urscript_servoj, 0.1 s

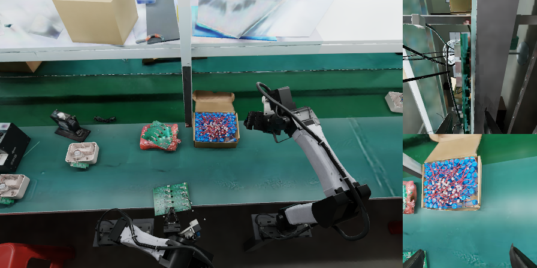R joints 15 79 84 -62 -4 24, 325 -204 270, 51 23 -83, -4 -96 -29, 83. L joints -115 152 54 -82 -63 -89, 82 132 6, 100 3 0, 0 0 -100, 29. Camera -168 34 985, 54 -3 -84, -4 -100 1
servoj([0.2681, 1.3837, 1.4674, -1.0765, -0.0785, 0.4186]) # right
rq_move(26) # right
servoj([-2.0101, 2.6512, 0.9354, -1.4285, -1.0943, -1.5551]) # left
rq_move(174) # left

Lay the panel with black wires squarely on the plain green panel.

rq_move(27) # right
servoj([-1.9764, 2.6432, 0.8989, -1.4002, -1.1548, -1.5461]) # left
rq_move(200) # left
